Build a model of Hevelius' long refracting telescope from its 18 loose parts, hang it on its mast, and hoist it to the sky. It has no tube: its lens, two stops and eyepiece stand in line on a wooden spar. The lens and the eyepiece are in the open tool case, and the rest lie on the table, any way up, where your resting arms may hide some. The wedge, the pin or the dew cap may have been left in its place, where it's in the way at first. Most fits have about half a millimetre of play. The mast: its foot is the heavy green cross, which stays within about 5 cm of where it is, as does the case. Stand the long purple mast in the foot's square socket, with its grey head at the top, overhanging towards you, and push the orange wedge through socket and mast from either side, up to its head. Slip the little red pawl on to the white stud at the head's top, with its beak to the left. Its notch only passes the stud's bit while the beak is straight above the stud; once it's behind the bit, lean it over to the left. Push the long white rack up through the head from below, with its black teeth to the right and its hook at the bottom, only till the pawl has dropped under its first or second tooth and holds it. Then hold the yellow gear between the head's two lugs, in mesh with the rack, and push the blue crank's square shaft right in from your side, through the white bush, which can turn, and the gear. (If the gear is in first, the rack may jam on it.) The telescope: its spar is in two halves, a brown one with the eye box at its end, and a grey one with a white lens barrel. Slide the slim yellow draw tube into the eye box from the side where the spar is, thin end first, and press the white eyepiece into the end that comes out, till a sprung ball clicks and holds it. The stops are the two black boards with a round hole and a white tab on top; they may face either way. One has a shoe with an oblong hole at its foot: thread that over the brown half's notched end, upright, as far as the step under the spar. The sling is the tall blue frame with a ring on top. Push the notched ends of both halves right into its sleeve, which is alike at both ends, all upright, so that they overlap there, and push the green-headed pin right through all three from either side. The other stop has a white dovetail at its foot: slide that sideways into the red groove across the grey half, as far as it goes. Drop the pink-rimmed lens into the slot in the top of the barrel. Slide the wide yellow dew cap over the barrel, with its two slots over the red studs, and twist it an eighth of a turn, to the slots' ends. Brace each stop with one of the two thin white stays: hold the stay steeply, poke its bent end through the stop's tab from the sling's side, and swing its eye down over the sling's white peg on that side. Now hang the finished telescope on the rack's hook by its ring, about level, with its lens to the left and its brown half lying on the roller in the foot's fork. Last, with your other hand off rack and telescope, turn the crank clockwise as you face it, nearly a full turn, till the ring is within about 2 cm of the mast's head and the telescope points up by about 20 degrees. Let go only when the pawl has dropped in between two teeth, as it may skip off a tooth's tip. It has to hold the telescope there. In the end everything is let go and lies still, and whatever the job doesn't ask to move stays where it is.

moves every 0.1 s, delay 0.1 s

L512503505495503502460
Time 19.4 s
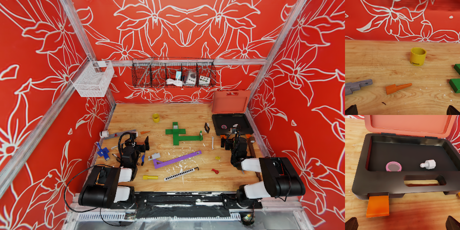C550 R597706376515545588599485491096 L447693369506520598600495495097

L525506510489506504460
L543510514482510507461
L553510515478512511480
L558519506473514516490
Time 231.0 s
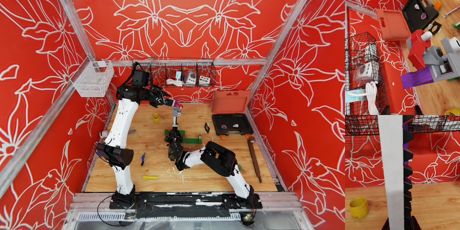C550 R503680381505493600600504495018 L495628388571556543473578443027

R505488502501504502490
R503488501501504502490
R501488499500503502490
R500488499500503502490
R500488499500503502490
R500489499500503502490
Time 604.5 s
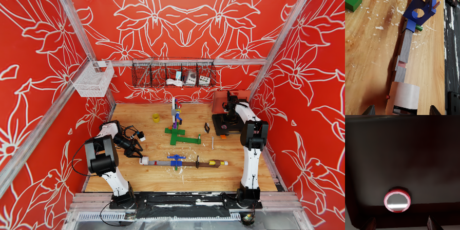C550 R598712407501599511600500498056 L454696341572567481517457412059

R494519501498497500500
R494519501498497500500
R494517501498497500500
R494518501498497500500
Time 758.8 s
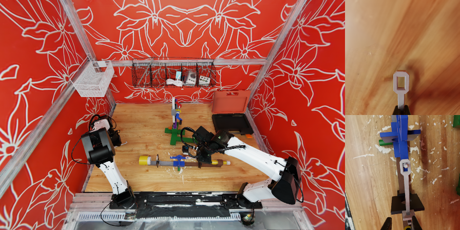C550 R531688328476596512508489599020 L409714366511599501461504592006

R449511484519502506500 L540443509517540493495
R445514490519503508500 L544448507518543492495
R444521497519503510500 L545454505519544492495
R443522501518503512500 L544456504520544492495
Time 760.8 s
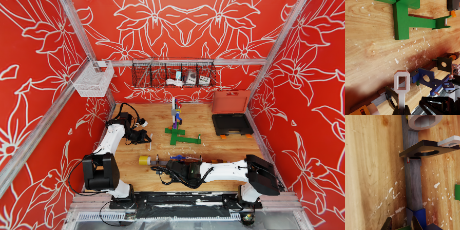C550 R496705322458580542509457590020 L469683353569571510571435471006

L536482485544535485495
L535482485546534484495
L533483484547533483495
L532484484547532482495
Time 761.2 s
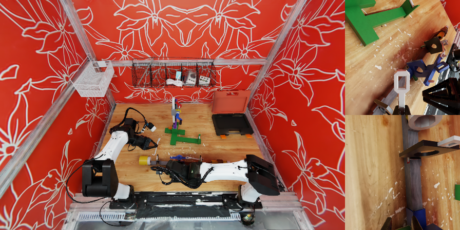C550 R496705322458580542509457590020 L478685345580560506547444432006

L529486485546529482495
L527487485544527482495
L522495485542524483495
L520498485540523483495
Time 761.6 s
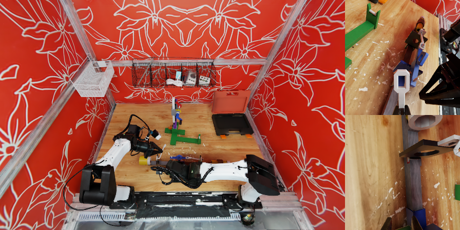C550 R496705322458580542509457590020 L486688338588548501520465408006

L511494490537518483495
L502490494533515484495
L500485500526510487496
L501485502518506490495
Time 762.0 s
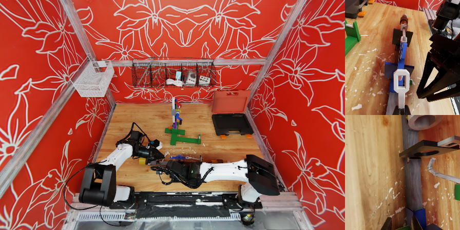C550 R496705322458580542509457590020 L487690334592540498502490401006

L502486502511504492495
L502486501508502493495
L502487502506502493495
L502487502505501493495
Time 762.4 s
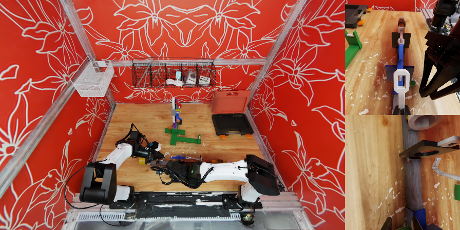C550 R496705322458580542509457590020 L487690334592538497499496400006

L502488502504500494495
L501491502503500496495
L501494502502500498495
L500496501
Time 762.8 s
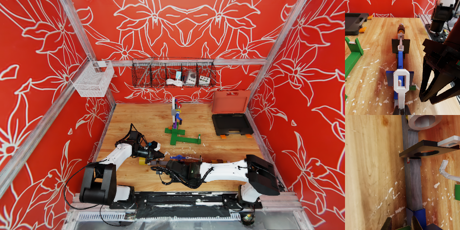C550 R496705322458580542509457590020 L488687334594534497498498400006

L500498501
L500499502
hold
hold
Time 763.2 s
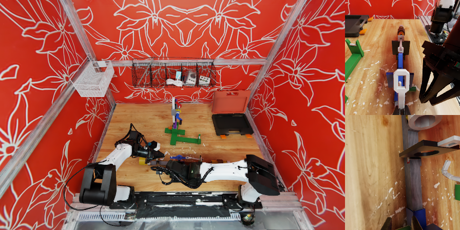C550 R496705322458580542509457590020 L488687334594533498498499400005

hold
L498499502
L496499502
L494499503501499500495
L494500502
L494501501
L494500500
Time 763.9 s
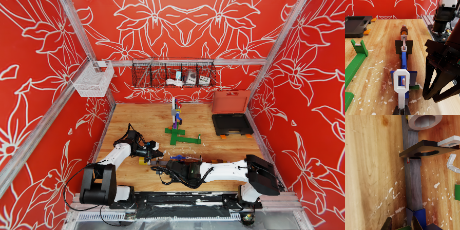C550 R496705322458580542509457590020 L486687335594534500500501400005

L496500500
L498500498
L500501497497501499495
L500501498497501499495
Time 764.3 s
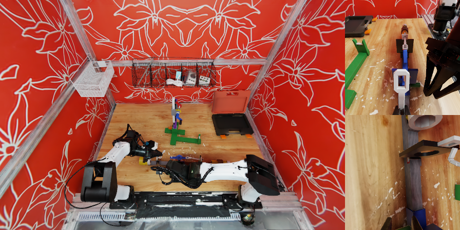C550 R496705322458580542509457590020 L485686335594534500500502400006

L500501499497501499495
hold
hold
hold
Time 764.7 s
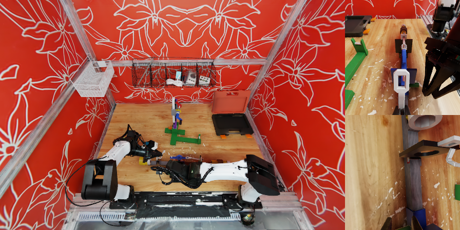C550 R496705322458580542509457590020 L485687335594533499499500400005

hold
hold
hold
hold
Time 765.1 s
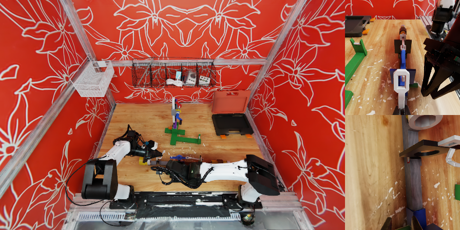C550 R496705322458580542509457590020 L485687335594533499499499400005

hold
L499500500
L498500500501500499495
L497500500
L497500499501501498495
L497499499
L496499499
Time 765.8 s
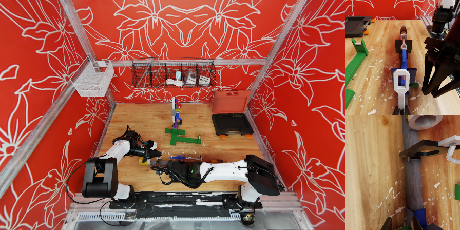C550 R496705322458580542509457590020 L484687336595531499499500400005

L496499498
L495499497
L497499496
L498500497
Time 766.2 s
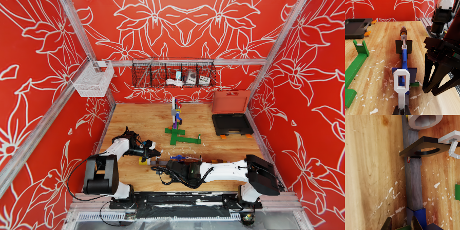C550 R496705322458580542509457590020 L482686336595530499498501400006

L499501497
L499502498
L499502498
L499502498
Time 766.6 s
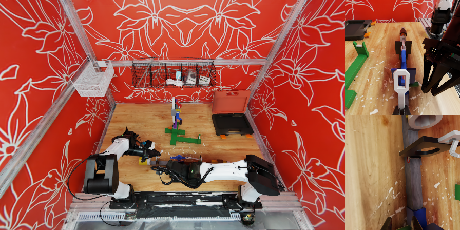C550 R496705322458580542509457590020 L482686336595530498498502400005

L499502498
L499502499
L499502499
L499502499
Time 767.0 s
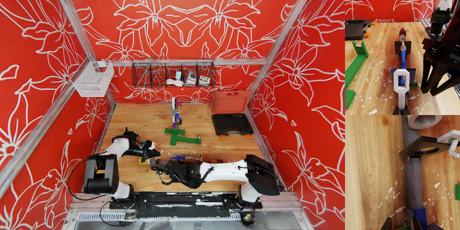C550 R496705322458580542509457590020 L482686335595530498498501400005

L499502500
L499502500
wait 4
L502502499
L504502498
L505502498
L507502497
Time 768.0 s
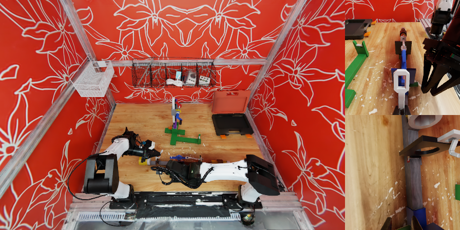C550 R496705322458580542509457590020 L482686336595530499499500400006

L506502496
L506502495
L506501495
L506500495
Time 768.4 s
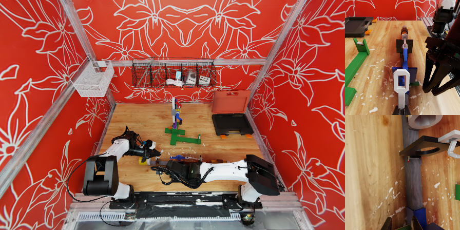C550 R496705322458580542509457590020 L483687336595532500500499400005

L505499495
L505499495
L505499495
L505499495
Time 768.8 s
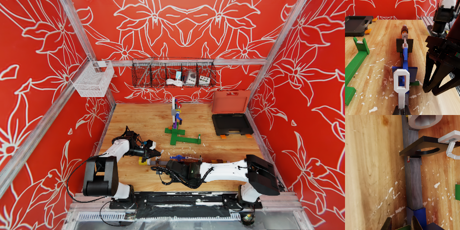C550 R496705322458580542509457590020 L483687336595532500500500400005

L504498496
L503498498
L501498499
L501498499
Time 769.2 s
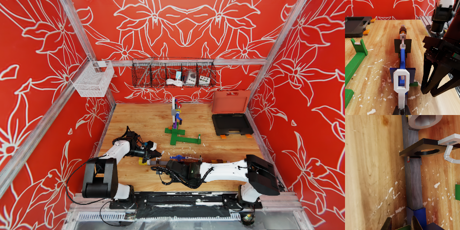C550 R496705322458580542509457590020 L484687335595532499499501400006

hold
hold
hold
hold
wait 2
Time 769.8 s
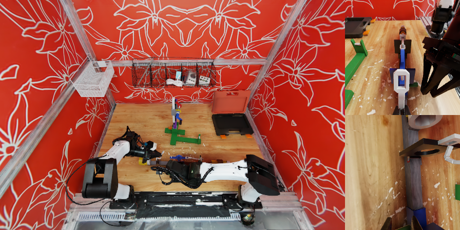C550 R496705322458580542509457590020 L484687335595531499499501400005

hold
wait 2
L498500501
L497501501
L496500502
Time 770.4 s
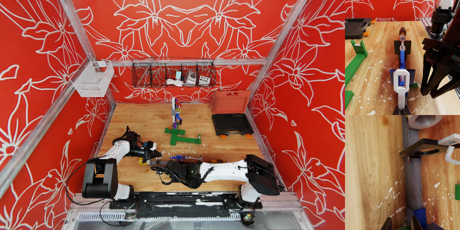C550 R496705322458580542509457590020 L484687334595531499498501400005

L496500502
L496500503
L495500505
L495499506
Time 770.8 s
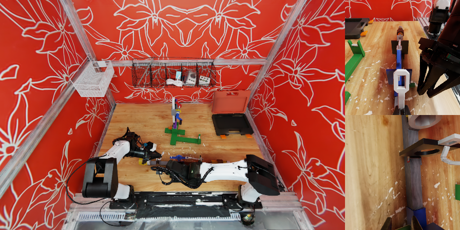C550 R496705322458580542509457590020 L484687333595531497497500400005

L496499507
L497498507
L497498507
L497498507
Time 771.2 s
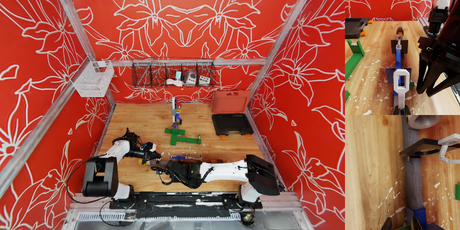C550 R496705322458580542509457590020 L483687333595531497497500400005

L497499506
L498500503
hold
hold
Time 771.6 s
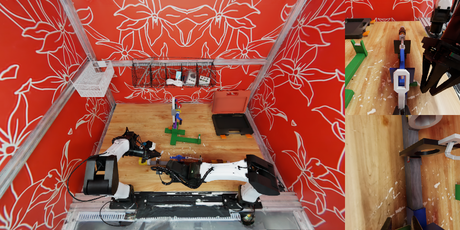C550 R496705322458580542509457590020 L483687335595531498498501400005

hold
hold
L497499500
L494498500
L493497500
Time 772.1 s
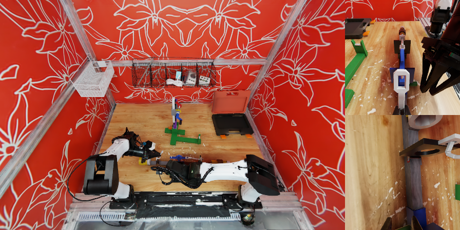C550 R496705322458580542509457590020 L482686335595530499498501400006

L493498498
L497500496500501506495
L501501495500502511495
L504503496500502516495
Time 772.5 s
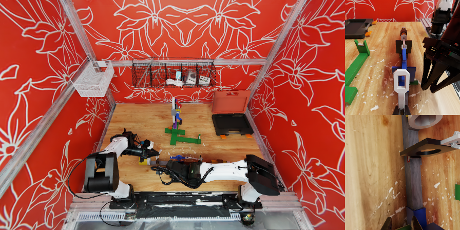C550 R496705322458580542509457590020 L480685335595532499499500400005

L504503497501501518495
L505506499501500521495
L504508501501499523495
L505508503502498524495
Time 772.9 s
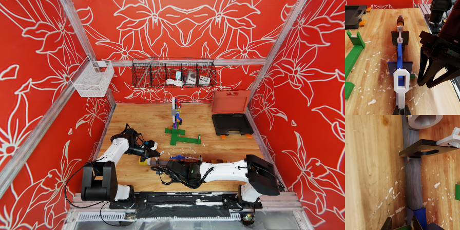C550 R496705322458580542509457590020 L482685334588548496495500400006

L504508505502497525495
L501507506502497518495
L498505507502496512495
L497504506502496507495
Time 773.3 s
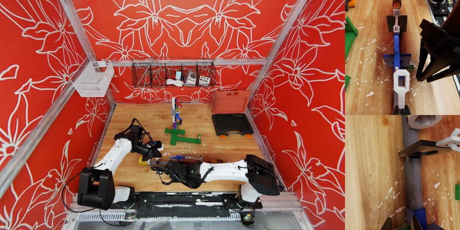C550 R496705322458580542509457590020 L484687333578562495495499400006

L498502505502497505495
L499501504503498503495
L499500504504499503495
L500499503504500502495
